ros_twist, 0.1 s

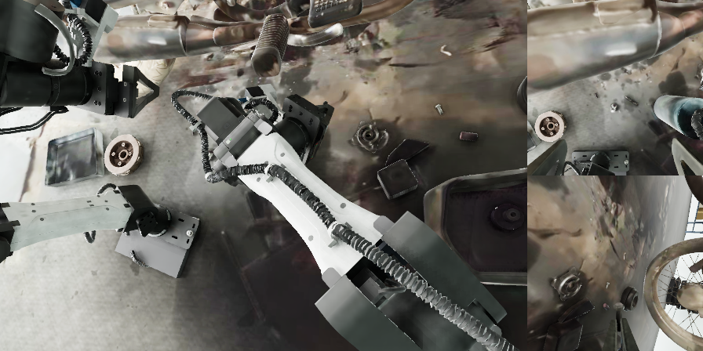R 276 -44 169, 77 -25 -59, 54 -25 80, 4. L 197 230 315, 46 0 -89, -1 -100 -1, 94. Camera 49 -192 712, 16 37 -92, 33 -90 -30

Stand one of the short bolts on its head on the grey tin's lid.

right_twist: {linear: {x: -0.126, y: 0.072, z: 0.060}, angular: {x: -0.75, y: -0.03, z: 0.70}}
right_gripper: {position: 0.000}
left_twist: {linear: {x: 0.000, y: 0.000, z: 0.000}, angular: {x: 0.00, y: 0.00, z: 0.00}}
left_gripper: {position: 0.094}
